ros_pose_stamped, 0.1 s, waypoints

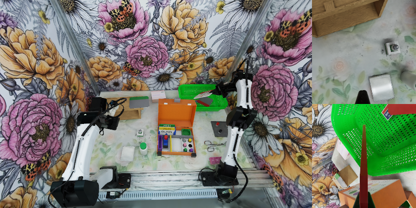R 504 -345 219, 36 60 -71, -58 -45 -68, 5. L 252 291 235, 45 -12 -88, -25 -97 0, 0. Camera -155 65 881, 65 -2 -76, -2 -100 0
right_pose: {position: {x: 0.5037, y: -0.3445, z: 0.2187}, orientation: {x: -0.851, y: 0.363, z: -0.051, w: 0.376}}
right_gripper: {position: 0.0046}
left_pose: {position: {x: 0.2523, y: 0.2912, z: 0.2353}, orientation: {x: 0.962, y: -0.124, z: 0.240, w: 0.030}}
left_gripper: {position: 0.0000}

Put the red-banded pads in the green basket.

right_pose: {position: {x: 0.5284, y: -0.3551, z: 0.2037}, orientation: {x: -0.851, y: 0.372, z: -0.058, w: 0.366}}
right_gripper: {position: 0.0000}
left_pose: {position: {x: 0.2528, y: 0.2912, z: 0.2347}, orientation: {x: 0.962, y: -0.125, z: 0.241, w: 0.029}}
left_gripper: {position: 0.0001}
